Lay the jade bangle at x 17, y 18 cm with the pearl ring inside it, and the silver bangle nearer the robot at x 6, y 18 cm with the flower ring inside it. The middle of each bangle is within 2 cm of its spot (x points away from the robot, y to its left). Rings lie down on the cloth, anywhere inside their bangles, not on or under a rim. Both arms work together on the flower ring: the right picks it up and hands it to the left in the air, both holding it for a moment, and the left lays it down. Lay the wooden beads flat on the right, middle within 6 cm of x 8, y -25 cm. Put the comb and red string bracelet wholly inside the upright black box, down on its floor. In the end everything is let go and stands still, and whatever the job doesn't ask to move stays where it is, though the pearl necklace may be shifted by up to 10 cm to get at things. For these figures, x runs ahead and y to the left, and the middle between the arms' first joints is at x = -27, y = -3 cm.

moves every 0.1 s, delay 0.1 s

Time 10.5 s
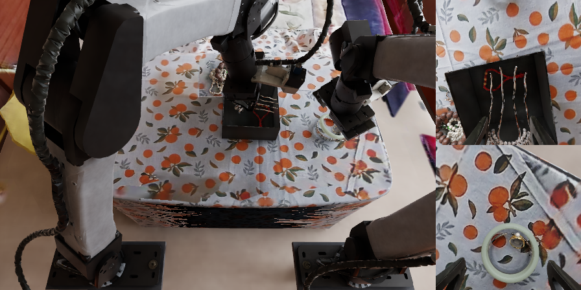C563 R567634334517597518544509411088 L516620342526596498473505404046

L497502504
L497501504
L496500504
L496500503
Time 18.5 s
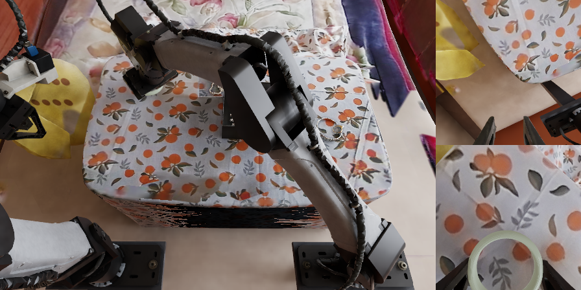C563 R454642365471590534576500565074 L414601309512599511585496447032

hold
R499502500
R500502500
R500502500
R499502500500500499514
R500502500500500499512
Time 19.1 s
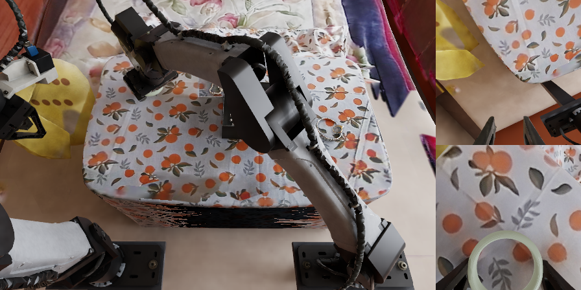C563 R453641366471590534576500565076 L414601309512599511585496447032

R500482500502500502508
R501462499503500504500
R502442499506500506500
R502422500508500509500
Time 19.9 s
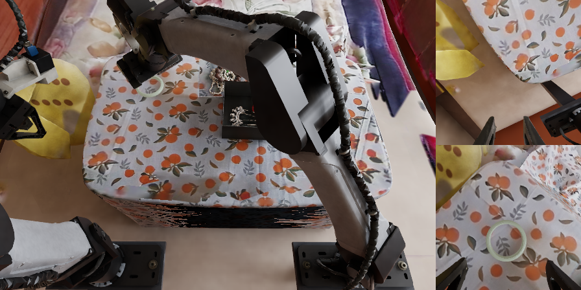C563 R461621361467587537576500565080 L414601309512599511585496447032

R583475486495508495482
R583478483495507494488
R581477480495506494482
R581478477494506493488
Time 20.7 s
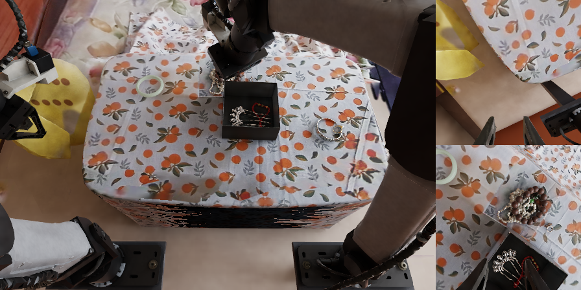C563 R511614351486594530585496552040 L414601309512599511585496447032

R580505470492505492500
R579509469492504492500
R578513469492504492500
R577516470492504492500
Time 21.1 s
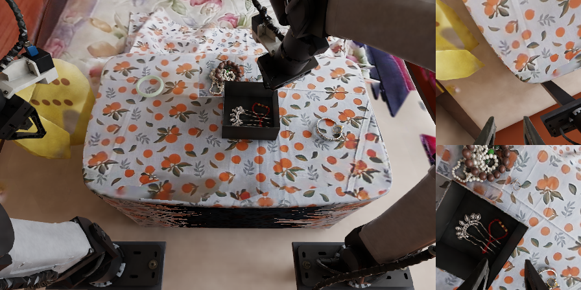C563 R537618344496597523589493546040 L414601309512599511585496447032

R575518471492503492500
R574520471492503492500
R572523472493503492500
R570525474494503492500
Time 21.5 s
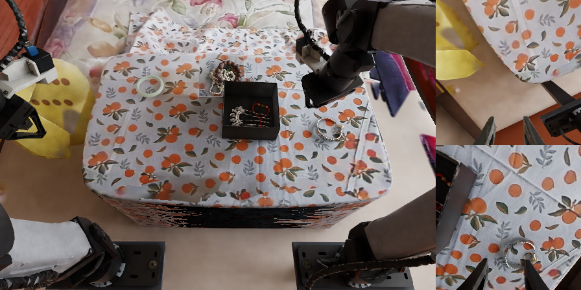C563 R561626336504599512591492540040 L414601309512599511585496447032

R548525482497500494500
R527525490500498496500
R510517496501497497500
R504511497
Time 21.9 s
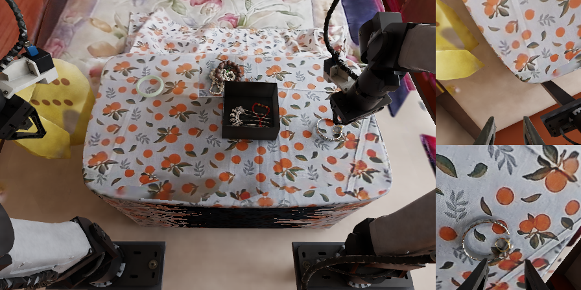C563 R573634332508599509591489539040 L414601309512599511585496447032

R503504497
R503502495
R503502492
R503503491
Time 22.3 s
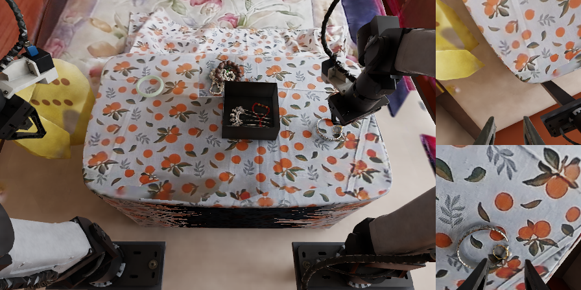C563 R573634333509599511591487539040 L414601309512599511585496447032

R502502492
R501500495
R501498497
R501497498
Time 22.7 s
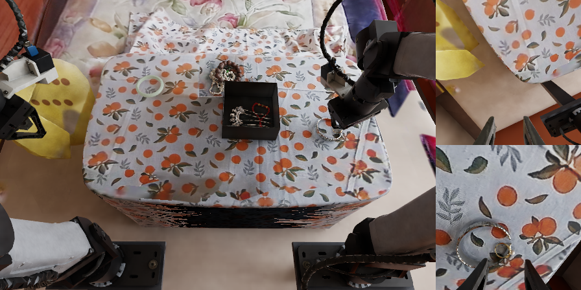C563 R573636332509599509591488540040 L414601309512599511585496447032

R501497499
R501497499
R500498499
hold
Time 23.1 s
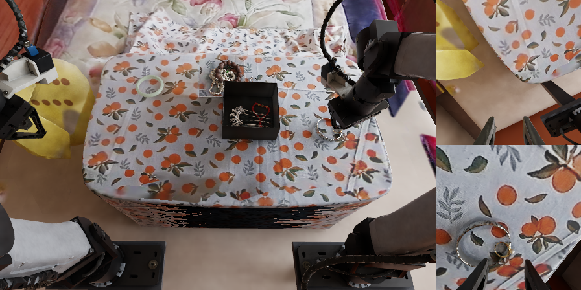C563 R573635332509599510591487540040 L414601309512599511585496447032

hold
hold
hold
hold
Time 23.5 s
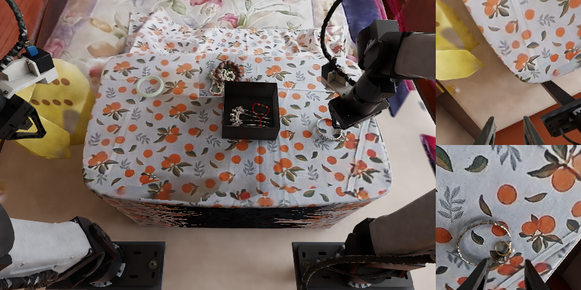C563 R573635331509599510591488540040 L414601309512599511585496447032

hold
R502508503497501501500
R503517506494503501500
R502522504492502501500
R500524501492501501500
R499514501495501501500
R500507503
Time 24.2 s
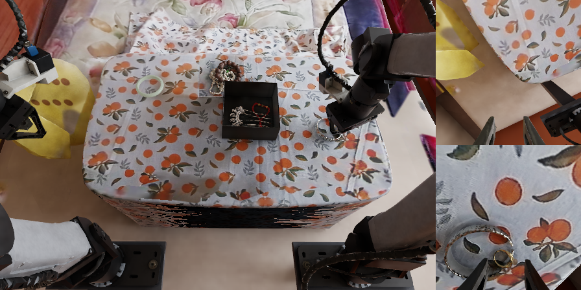C563 R574641330509600501591492540040 L414601309512599511585496447032

R500504505
R500504505
R500504505
R500504505
R499503504
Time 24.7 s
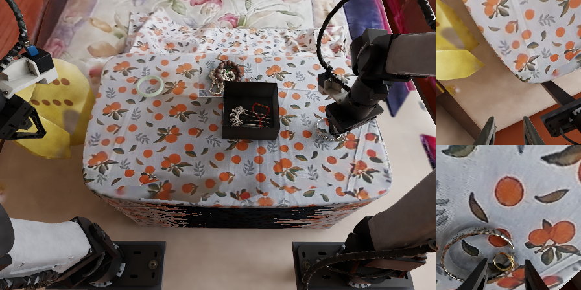C563 R574641331508600500592492539040 L414601309512599511585496447032

R499502503
R500502501500501500479
R500502501500500500479
R500501501501500500489
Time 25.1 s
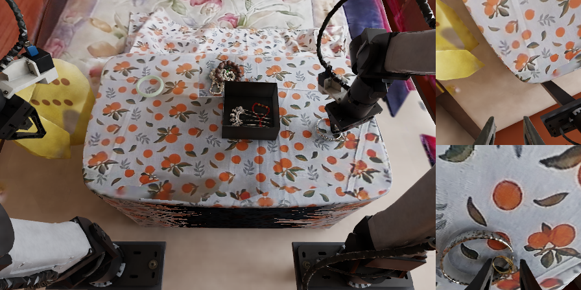C563 R574642331508600500592493539024 L414601309512599511585496447032

hold
R500480501509500499500
R500459501517500498500
R485444504520498499506
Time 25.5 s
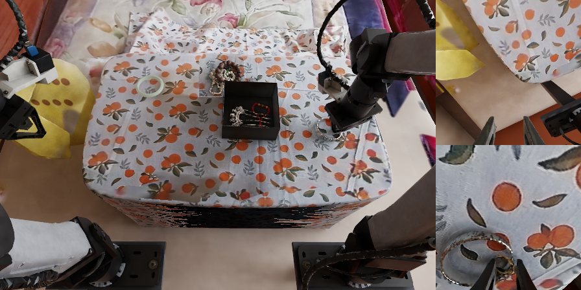C563 R574639331508600504592491538024 L414601309512599511585496447032

R470438510521497501500
R447453514514494503500
R432467514507493506500
R425472516504494507500
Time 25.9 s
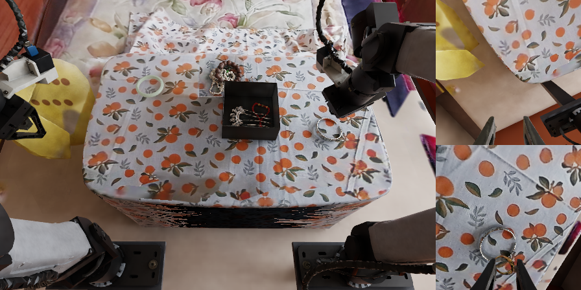C563 R560624336506597524589484542024 L414601309512599511585496447032

R426475517503495507500
R425481516501496507500
R425484515501496507500
R425488515501495508500
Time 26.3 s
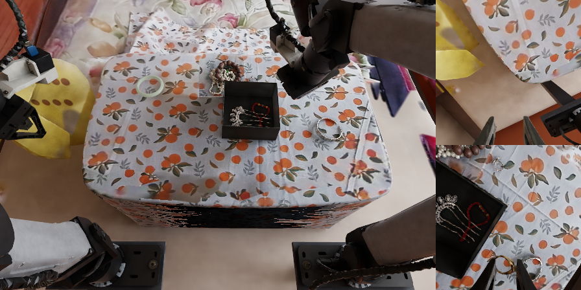C563 R535617344498596528586488550024 L414601309512599511585496447032

R425490516501495508500
R424495517502495508500
R422498517502494508500
R421503517502494508500
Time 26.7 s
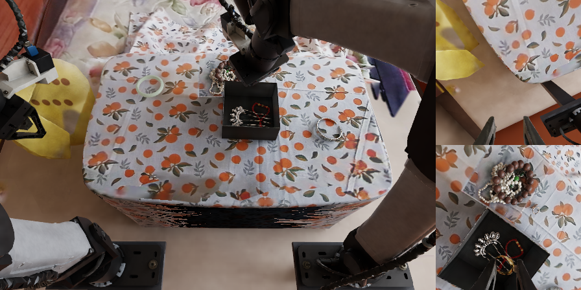C563 R511617351490595529582492556024 L414601309512599511585496447032

R421505520503493509500
R420508521504493510500
R420509521505493510500
R418509521505492510500
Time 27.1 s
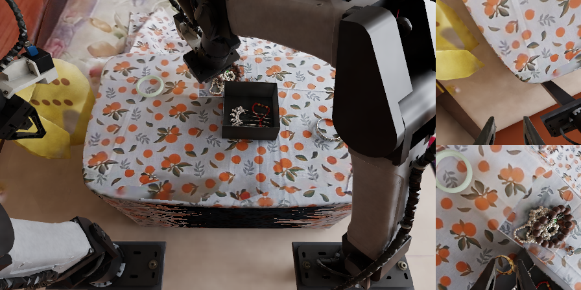C563 R486623357482594529578496562024 L414601309512599511585496447032

R417508521505492510500
R418510521505491510500
R421513518504491510500
R446519509502494506500
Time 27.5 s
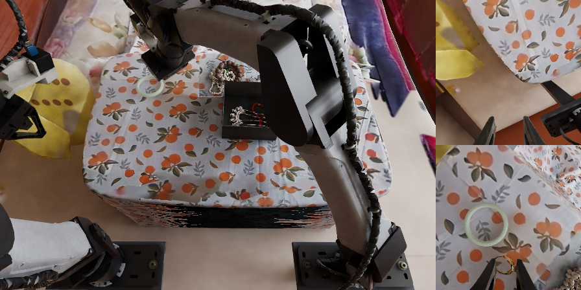C563 R460629366470590533573499569024 L414601309512599511585496447032

R471525500499496503500
R491517494
R494505497
R494499499
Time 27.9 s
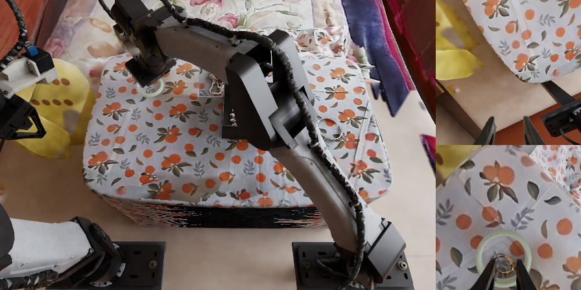C563 R454635367469590531571501571024 L414601309512599511585496447032

R495498499
R495498499
R494498499
R495499499
R497499500
R497499500
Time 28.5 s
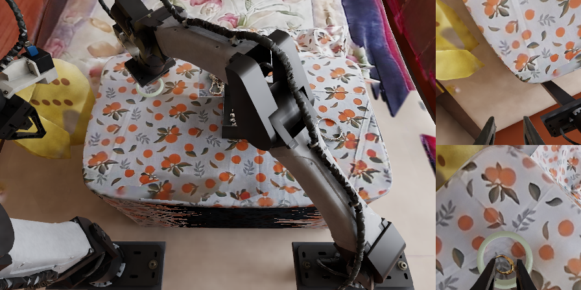C563 R453635367467589531570501571024 L414601309512599511585496447032

hold
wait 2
R497507501
R495515503
R496520502499500499500
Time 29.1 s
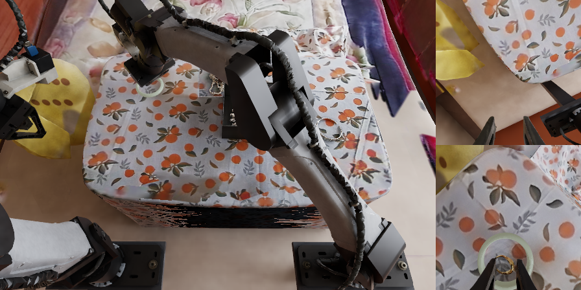C563 R453636367467589531570502571024 L414601309512599511585496447032

R498520500498500498500
R498510499
R498500500
hold
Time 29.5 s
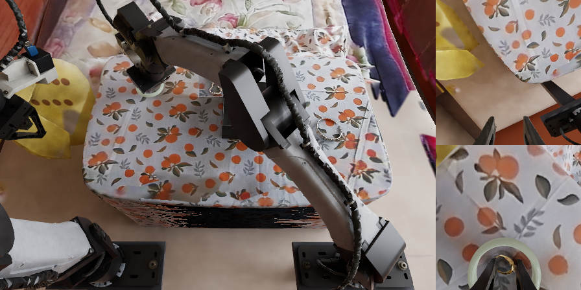C563 R452642367468590529570502571024 L414601309512599511585496447032

hold
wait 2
R499500499500500500514
R499500499500500500508
R499479499502500502500
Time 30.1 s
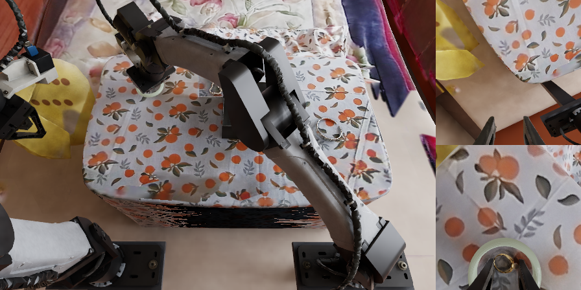C563 R452642367468590529570502571035 L414601309512599511585496447032

R500459500505500504500
R501439501507500506500
R501420501509500508500
R519417498509509510500
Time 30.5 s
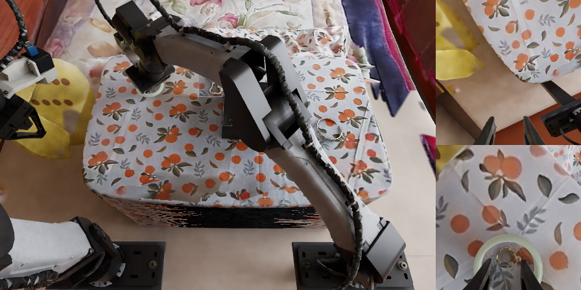C563 R452636366466589531570502571032 L414601309512599511585496447032

R540428491506518509500
R563449485501528507512
R570461489501534507512
R577469493501539506520
